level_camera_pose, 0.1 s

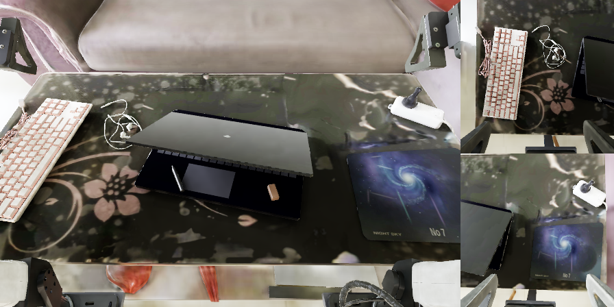R 309 239 354, -2 88 48, 100 2 0, 94. L -341 242 356, -1 89 46, 100 1 0, 94. Camera 549, 0 78 62, 100 0 0
R577560338498588548600502500094 L415560339499589546600501500094

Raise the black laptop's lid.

R576561338496586550600503504094 L417561339499588548600504496094
